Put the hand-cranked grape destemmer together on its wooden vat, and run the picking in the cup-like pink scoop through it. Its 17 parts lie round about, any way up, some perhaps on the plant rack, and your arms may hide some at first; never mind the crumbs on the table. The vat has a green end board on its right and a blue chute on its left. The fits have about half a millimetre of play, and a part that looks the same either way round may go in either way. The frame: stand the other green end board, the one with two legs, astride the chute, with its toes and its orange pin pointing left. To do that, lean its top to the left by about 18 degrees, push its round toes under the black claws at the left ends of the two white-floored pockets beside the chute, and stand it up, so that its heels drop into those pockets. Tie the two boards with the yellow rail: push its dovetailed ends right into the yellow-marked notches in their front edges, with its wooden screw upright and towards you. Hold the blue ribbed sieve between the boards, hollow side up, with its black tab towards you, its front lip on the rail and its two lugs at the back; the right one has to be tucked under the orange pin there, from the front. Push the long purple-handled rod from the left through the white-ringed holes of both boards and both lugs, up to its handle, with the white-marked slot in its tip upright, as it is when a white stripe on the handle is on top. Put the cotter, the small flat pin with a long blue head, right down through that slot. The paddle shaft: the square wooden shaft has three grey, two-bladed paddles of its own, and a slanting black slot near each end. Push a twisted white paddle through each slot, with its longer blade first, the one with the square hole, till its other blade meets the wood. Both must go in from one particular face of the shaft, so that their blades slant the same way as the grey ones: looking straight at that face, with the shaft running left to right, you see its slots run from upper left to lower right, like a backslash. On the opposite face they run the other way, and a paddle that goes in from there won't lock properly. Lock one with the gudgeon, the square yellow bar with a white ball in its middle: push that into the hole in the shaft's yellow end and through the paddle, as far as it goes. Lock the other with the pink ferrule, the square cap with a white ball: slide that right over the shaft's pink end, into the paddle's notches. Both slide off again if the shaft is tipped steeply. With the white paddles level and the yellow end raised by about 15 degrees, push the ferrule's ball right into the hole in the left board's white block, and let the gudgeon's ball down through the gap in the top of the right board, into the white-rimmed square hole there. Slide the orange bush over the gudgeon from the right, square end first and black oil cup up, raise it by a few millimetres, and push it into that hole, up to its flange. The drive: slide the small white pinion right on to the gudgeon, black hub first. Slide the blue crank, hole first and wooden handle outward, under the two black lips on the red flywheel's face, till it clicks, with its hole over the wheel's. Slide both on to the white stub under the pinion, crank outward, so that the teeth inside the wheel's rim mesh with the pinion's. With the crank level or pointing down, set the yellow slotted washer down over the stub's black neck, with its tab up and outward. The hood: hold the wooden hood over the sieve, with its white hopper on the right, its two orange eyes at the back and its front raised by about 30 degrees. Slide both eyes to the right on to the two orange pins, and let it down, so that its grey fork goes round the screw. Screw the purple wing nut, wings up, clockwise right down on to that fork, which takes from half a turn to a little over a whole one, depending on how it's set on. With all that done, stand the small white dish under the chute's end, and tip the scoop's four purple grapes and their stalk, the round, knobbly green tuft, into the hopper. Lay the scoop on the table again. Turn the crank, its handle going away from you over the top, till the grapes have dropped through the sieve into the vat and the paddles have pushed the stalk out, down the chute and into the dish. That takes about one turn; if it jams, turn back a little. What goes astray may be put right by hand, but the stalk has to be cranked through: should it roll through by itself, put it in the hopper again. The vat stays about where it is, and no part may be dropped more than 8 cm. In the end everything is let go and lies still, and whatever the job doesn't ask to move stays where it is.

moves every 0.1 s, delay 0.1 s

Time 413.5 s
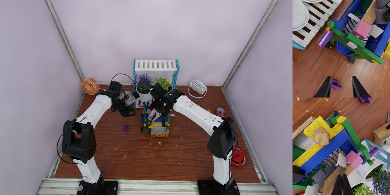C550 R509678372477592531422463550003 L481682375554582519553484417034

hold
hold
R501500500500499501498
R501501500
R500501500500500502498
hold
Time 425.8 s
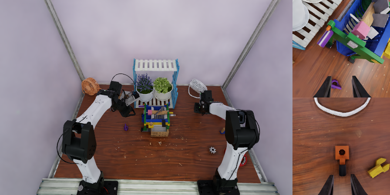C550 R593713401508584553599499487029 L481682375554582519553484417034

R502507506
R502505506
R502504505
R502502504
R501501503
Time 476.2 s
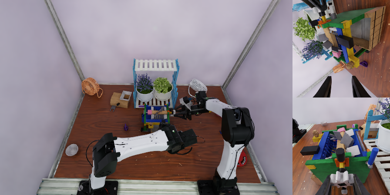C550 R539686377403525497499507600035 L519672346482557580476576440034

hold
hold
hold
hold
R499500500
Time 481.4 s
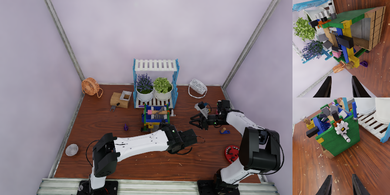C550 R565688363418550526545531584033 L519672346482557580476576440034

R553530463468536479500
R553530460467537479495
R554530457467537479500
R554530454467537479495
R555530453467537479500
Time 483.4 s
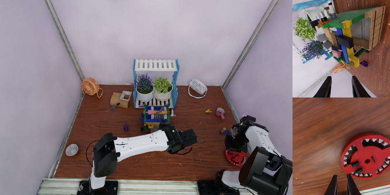C550 R617706327500600502594501465017 L519672346482557580476576440034

hold
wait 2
R499505502
R499511503500498500500
R499515504
R501515505
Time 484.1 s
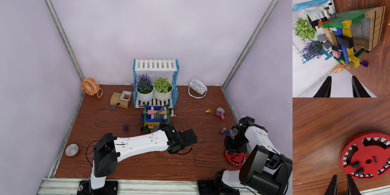C550 R617708325499600499594500465017 L519672346482557580476576440034

R502512507503498499500
R502508507503498498500
R501507507503499499500
R501507506503499499500
R501508505
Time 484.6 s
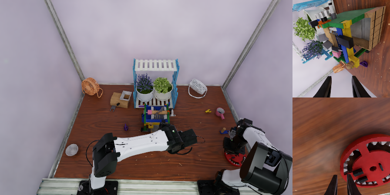C550 R617713326499600499594500465017 L519672346482557580476576440034

R500507505
R501506505
R501503506
R500502505
R500501505
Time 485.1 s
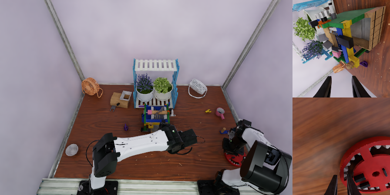C550 R617715326500600500594500465017 L519672346482557580476576440034

R500500504
R500500503
R499500503
R499500503
R499500502
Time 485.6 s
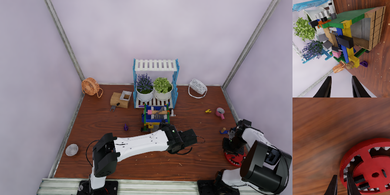C550 R617715326500600500594500465017 L519672346482557580476576440034

hold
hold
hold
R500500501500499500483
R500500501500499500483
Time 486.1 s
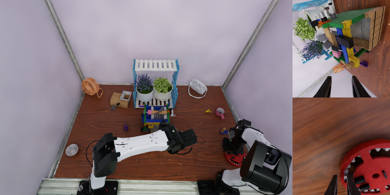C550 R617715327500600501594500466017 L519672346482557580476576440034

R500500501500499500494
R500500500500500500494
R500500500500500500494
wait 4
R500493500 L500497500499497496500
R500487500 L500495500497495492500
R495477501503495500494 L502489500492489482500
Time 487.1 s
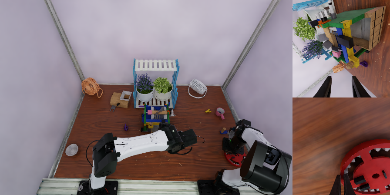C550 R617715326500600500594500466006 L519672346482558580477576440034

R489467504506490500494 L503484500488484472500
R477466508513478500494 L503482500485479465500
R467471509517469501494 L502484498482477462500
R459477508519463502494 L502485495480476460500
R455483505519460503494 L503484493480476459500
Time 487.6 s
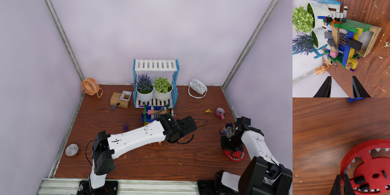C550 R610705329500599514599501488006 L520665349489572569518569430034

R454485506519459504494 L504483492480476457500
R455484509521458504494 L505480491481476456500
R455482511522458503494 L508478492481475454500
R454481513524458503494 L511479493482475453500
R454480514525458503494 L513485494482476453500
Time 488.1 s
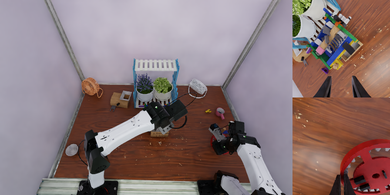C550 R593700330485594532592501540006 L519660349508586551566533433034

R454479515525458504494 L515489494482477453500
R454478515526457504494 L518489496482477452500
R453477516526457504494 L520485498484476451500
R452475515527457504494 L521482500485477452500
R451474515528456504494 L521479502486477452500
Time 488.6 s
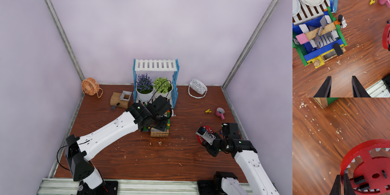C550 R577696333465585540563490577006 L518661348533586540589487455034

R451473515529456505494 L520478503490482459500
R451473515529456506494 L519477504493487466500
R450472514529456506494 L517477504497493476500
R450469514529456506494 L513479503499497483500
R451465515530457507494 L509482502501499489500
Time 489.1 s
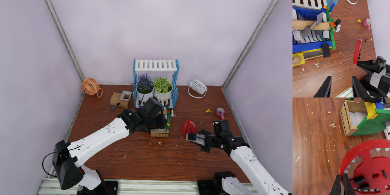C550 R558691335439573532510468594006 L521660348554574540584448483034

R453460517531459508494 L506485501502500492500
R461464514527467509494 L504486501502501493500
R470469510522474508494 L504487500502501494500
R481475507515483507494 L503488500502501495500
R487478506511490506494 L502492500502501497500
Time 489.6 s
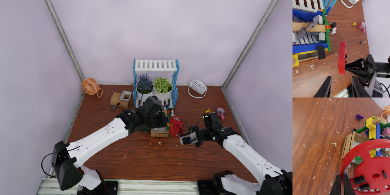C550 R545686338427565519476449582006 L522658348558571541581444484034

R491480505508494506494 L501497500
R492482504506496506494
R492482504506496506494
R492482504505497506494
R494484504505497505494
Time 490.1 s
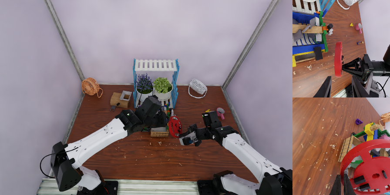C550 R543684339424563518471443577006 L523656348560568541579441482034

R496488503503498504494
R498494501502499502494
R500498500
hold
hold
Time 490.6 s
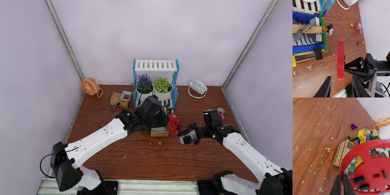C550 R541680339421559518472439574006 L523656348560568541579441482034

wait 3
L502503502
L504505503
L510510506499500499500
L514514507
L515517508
L515517507
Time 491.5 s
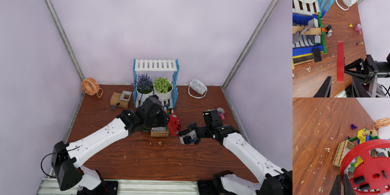C550 R541680339421559518472439574006 L524657349561568542579441481034

L514514506
L513512506
L511510505
L510511504
L511512504
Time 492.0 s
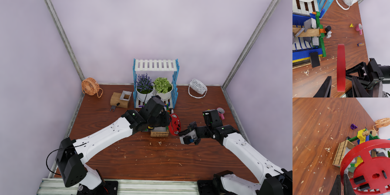C550 R541680339421559518472439574006 L527660352561568542579441481034

L510512504
L510512503
L509511502
L507509502
L506508501
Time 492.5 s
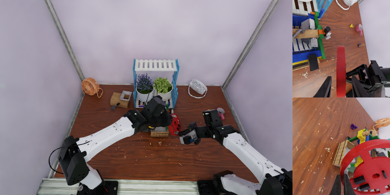C550 R541680339421559518472439574006 L529662353561567542578441481034

L506508501
L506508500
L505509500
L504507500
L503504500
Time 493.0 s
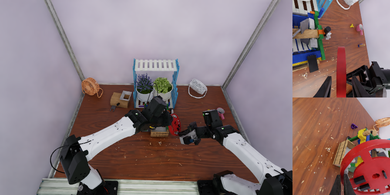C550 R541680339421559518472439574006 L529663353560568542579441482034

L502501499
hold
hold
hold
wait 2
L500500500500500500466
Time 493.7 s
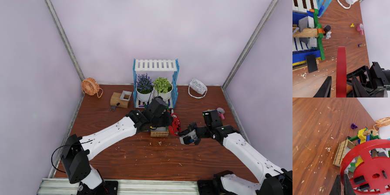C550 R541680339422559518471439574006 L530664353560568541579441483034

L500500500500500500466
L500500500500500500486
L500500500500500500486
L500500500500500500486
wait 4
R500500500500500501514
R500500500500500500507
hold
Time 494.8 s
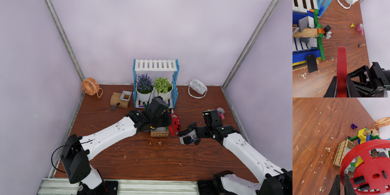C550 R541680339422559518472439574012 L530664353560568541579441483015

hold
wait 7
R504497500
R509494499499501500500
R520486496
R528476493499500501500
